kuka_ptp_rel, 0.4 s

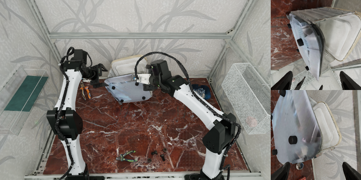R joints 34 109 109 -34 7 -64, 467 -14 310, 76 37 -54, 61 -12 78, 89. L joints 1 119 129 -69 37 -94, 488 208 280, 42 -59 -69, 88 7 47, 81. Camera -119 48 904, 64 -1 -77, -1 -100 0

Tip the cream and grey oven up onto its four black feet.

R: PTP_REL {A1 1.64, A2 7.61, A3 14.97, A4 -8.13, A5 -2.14, A6 -7.23}
R: GRIP(92.6)
L: GRIP(79.8)
